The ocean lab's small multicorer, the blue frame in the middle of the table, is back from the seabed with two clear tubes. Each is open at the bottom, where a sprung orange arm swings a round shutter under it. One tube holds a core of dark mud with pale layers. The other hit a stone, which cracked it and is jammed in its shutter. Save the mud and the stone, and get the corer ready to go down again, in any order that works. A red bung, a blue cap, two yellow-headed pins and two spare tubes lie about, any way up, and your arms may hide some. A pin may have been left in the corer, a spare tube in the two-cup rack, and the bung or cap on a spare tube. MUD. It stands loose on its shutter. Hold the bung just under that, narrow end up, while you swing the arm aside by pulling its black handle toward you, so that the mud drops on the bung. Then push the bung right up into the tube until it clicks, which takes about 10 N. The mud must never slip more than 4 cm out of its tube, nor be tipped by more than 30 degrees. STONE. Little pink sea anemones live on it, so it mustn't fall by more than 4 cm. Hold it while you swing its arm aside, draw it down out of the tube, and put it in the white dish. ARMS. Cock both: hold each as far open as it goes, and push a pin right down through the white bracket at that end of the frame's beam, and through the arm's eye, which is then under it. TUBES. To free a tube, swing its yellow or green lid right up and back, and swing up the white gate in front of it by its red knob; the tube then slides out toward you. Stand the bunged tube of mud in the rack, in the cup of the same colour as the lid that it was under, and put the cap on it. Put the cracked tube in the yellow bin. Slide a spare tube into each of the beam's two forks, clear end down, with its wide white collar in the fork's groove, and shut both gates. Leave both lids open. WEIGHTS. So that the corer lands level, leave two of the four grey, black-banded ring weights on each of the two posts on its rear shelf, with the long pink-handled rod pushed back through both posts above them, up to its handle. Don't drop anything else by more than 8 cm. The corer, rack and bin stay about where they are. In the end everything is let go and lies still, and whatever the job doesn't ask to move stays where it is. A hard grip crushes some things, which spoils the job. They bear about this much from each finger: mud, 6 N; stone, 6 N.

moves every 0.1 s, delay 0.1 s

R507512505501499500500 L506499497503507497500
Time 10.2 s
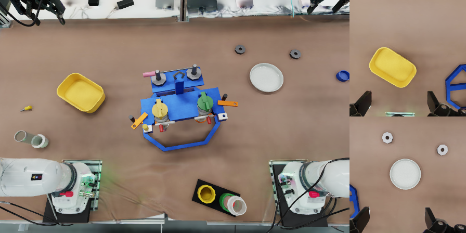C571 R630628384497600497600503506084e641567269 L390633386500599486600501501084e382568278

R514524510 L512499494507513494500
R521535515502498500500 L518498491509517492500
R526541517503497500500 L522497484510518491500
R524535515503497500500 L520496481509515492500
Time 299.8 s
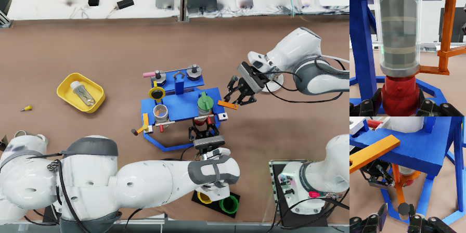C571 R559685327443577470452500588036e705626299 L529709319485518597599500516054e453611248

R511500468
R508500466
R505500464
R502500463
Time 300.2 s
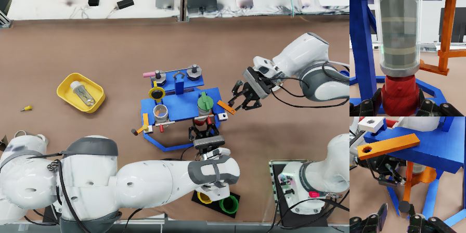C571 R562685321443577470452499588036e708626293 L529709319485518597599500516054e453611249

R500500462
R498500468
R496500470
R495500473
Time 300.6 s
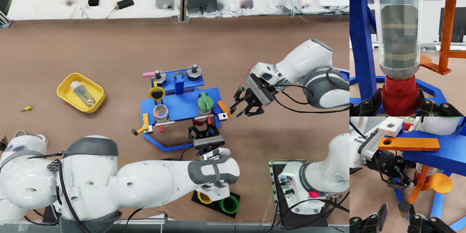C571 R563685315444577469452500588036e710625290 L529709319485518597599500516054e453611249

R495500475
R496500479
R496500481
R496500481
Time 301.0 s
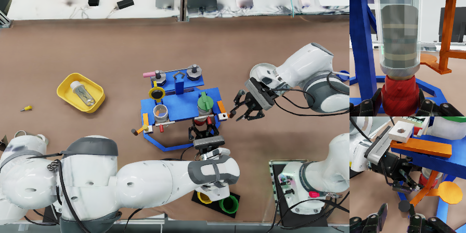C571 R562685311443576468451500587036e711625290 L529709319485518597599500516054e453611249

R496500480
R496501481
R497501482
R497501484e503510501
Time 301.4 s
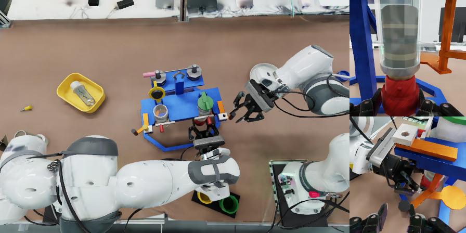C571 R562685310443576469452500588036e711625290 L529709319485518597599500516054e453611249

R498501484e503511501
R498501484
R498501484
R498501484
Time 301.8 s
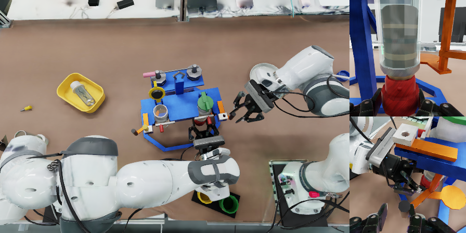C571 R562685310443576469452500588036e711625289 L529709320485518597599500516054e453611249

R498501484
R498501484
R498501484
R498501484
R498501484
R498501484
R498501484
R498501484 L500496500
R498501484 L500493500
R498501484 L500490500
R498501484 L500488499
R498501484 L499484499
R498501484 L499481499
R498501484 L498479499
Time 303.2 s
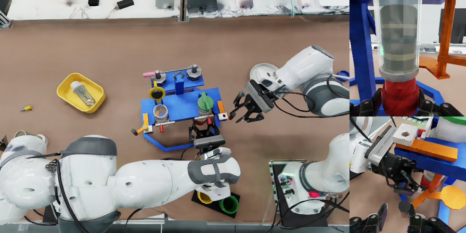C571 R562685310443576469452500588036e711625289 L530707320485518597599499516054e453610249

R498501484 L497479499
R498501484 L496483499
R498501484 L495487499500501503490
R498501484 L495488499500501503490
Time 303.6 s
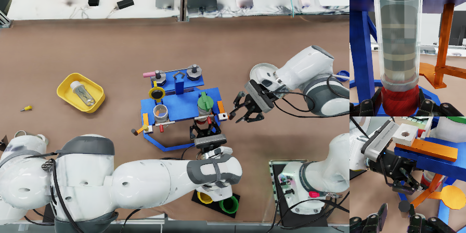C571 R562685310443576469452500588036e711625289 L530704320485518597599498516054e452608249

R498501484 L494490499500501503490
R498501484 L495490499500501503490
R498501484 L495489498499501503490
R498501484 L495488498501501504490
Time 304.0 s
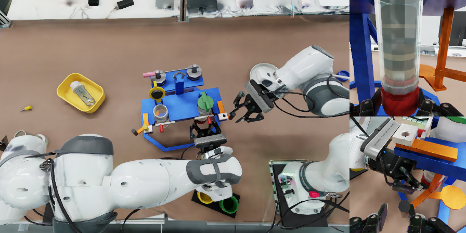C571 R562685310443576469452500588036e711625289 L530703320485518597599498516054e452608249

R498501484 L495487498503501504490
R498501484 L495486498505501504490
R498501484 L495486498506500504490
R498501484 L496488496506501504490
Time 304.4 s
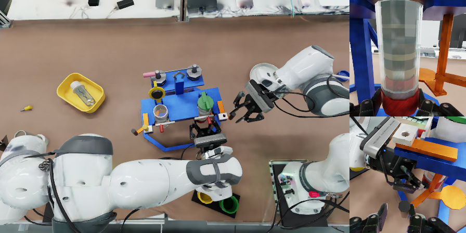C571 R562685310443576469452500588036e711625289 L530701320485516598599498516054e452607249

R498501484 L497487496507501504490
R498501484 L498488496504501503490
R498501484 L499489496501500502490
R498501484 L499492497499500501490
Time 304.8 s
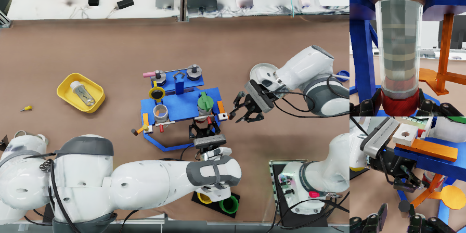C571 R562685310443576469452500588036e711625289 L529701320485514598599499515054e452608248

R498501484 L499496497498500501490
R498501484 L499499497497500501490
R498501484 L499502497495500501490
R498501484 L499501497495500501490
R498501484 L499501497496500501490
R498501484 L498501498496500501490
R498501484 L497501498496500501490
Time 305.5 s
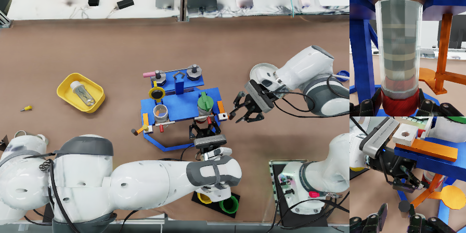C571 R562685310443576469452500588036e711625289 L530702320486515598599499515054e452607248

R498501484 L497501498496500501490
R498501484 L497501498496500501490
R498501484 L497501498496500501490
R498501484 L497501498496500501490
R498501484 L496501498496499501490
R498501484 L496501498497499502490
R498501484 L496501499
R498501484 L496501499
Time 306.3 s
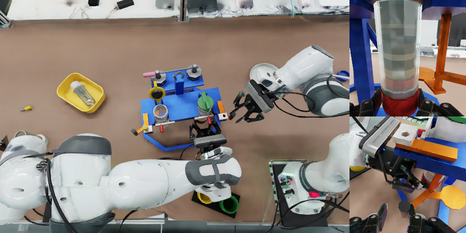C571 R562685310443576469452500588036e711625289 L530702320486517598599499514054e451606249

R498501484 L496501498
R498501484 L496501498
R498501484 L496501499
R498501484 L498501499e500500500
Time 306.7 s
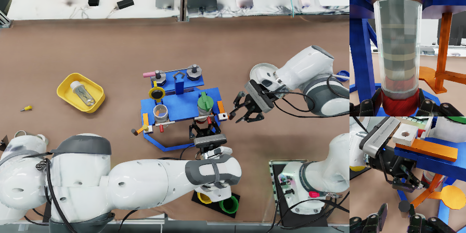C571 R562685310443576469452500588036e711625289 L530702320485518597599500515054e451606249

R498501484 L500501500e501502500
R498501484 L502502501e502503501
R498501484 L502502501e502503501
R498501484 L502502501
R498501484 L502502500
R498501484 L502502500
R498501484 L502502500
R498501484 L502502500
R498501484 L502502500
R498501484 L502501500
R498501484 L502501500
R498501484 L502502500
R498501484 L502502500
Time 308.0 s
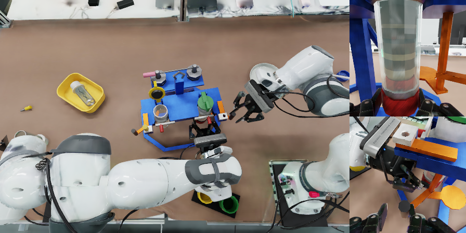C571 R562685310443576469452500588036e711625289 L530702320485518597599501515054e451606249

R498501484 L502502500
R498501484 L502502500
R498501484 L502502500
R498501484 L502503500
R498501484 L501504500
R498501484 L501504500
R498501484 L501504500
R498501484 L501504500500500500520
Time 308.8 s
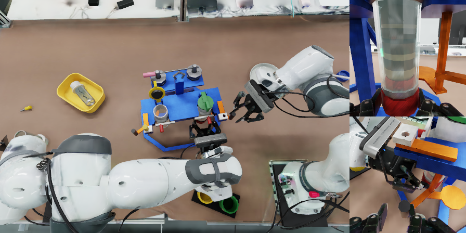C571 R562685310443576469452500588036e711625289 L530702320485518597599500515054e451606249

R498501484 L500504499500500500520
R498501484 L500504499500500500520
R498501484 L500504499500500500514
R498501484 L500503499
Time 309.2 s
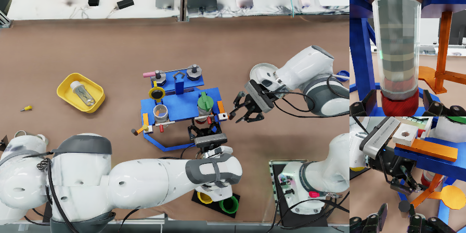C571 R562685310443576469452500588036e711625289 L530702320485518597599500515073e451607249

R498501484 L500503499
R498501484 L500503500
R498501484 L500502500
R498501484 L500502500
R498501484
R498501484
R498501484
R498501484 L502501485
R498501484 L505500472
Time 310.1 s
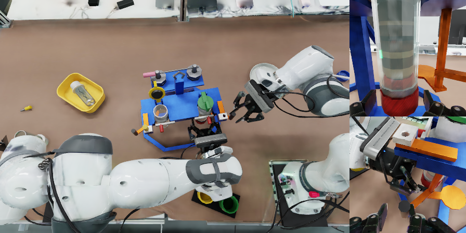C571 R562685310443576469452500588036e711625289 L530703319485518597599501515073e452607248

R498501484 L506498464
R498501484 L506496461
R498501484 L505494463
R498501484 L503493467501501501500
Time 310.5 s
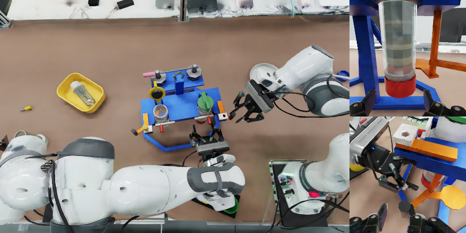C571 R562685310443576469452500588036e711625289 L532703309485520597599500515073e452608246

R498501484 L501488471500502503500
R498501484 L498483474498503504500
R498501484 L494476479495504505500
R498501484 L490469482493505506500
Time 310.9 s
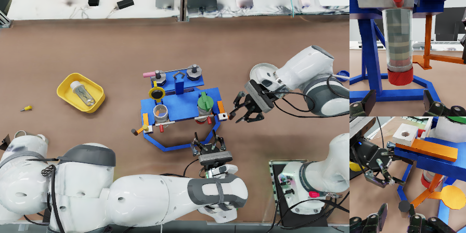C571 R562685310443576469452500588036e711625289 L534702301487521597599504512074e450606244

R498501484 L484462485491507507500
R498501484 L479459485489509508500
R498501484 L473456485487511509500
R498501484 L468454485484512510500
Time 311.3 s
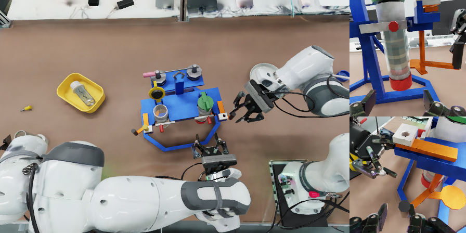C571 R562685310443576469452500588036e711625289 L533692296491528596599513506074e444597244

R498501484 L462451486482514511500
R498501484 L458449487481515512500
R498501484 L453448489481516512500
R498501484 L450449490481517512500
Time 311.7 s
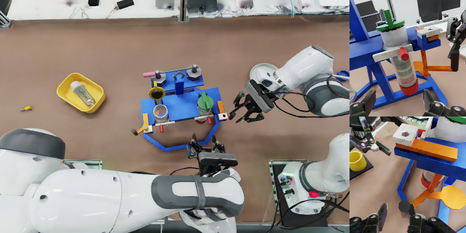C571 R562685310443576469452500588036e711625289 L527677292498543590596525490074e428581247

R498501484 L446451492481517512500
R498501484 L444454493481518512500
R498501484 L441456496482518512500
R498501484 L439458498482518512500
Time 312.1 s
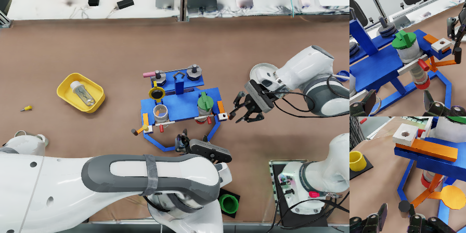C571 R562685310443576469452500588036e711625289 L516662290504560580589535469074e405569251

R498501484 L436462501483518511468
R498501484 L435464504483518511468
R498501484 L433468507483518510469
R498501484 L431471508483518510485
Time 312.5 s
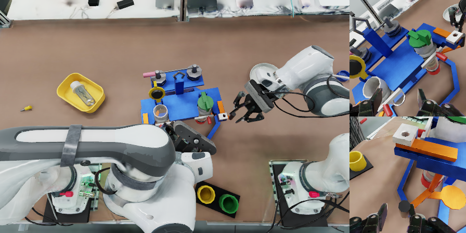C571 R562685310443576469452500588036e711625289 L501648292506573568576541450042e381565253

R498501484 L435477508485516509500
R498501484 L439483507486515507500
R498501484 L441487505488513507500
R498501484 L443492504488512508500
